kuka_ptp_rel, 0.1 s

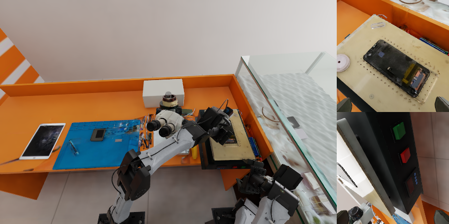R joints -49 32 34 -66 -37 66, 162 -289 138, 68 15 -72, -72 32 -62, 91. L joints -55 118 109 -30 0 0, 335 -217 221, 44 -64 -63, -82 -57 0, 91. Camera -53 30 841, 63 -1 -78, -4 -100 -2

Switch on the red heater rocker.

END
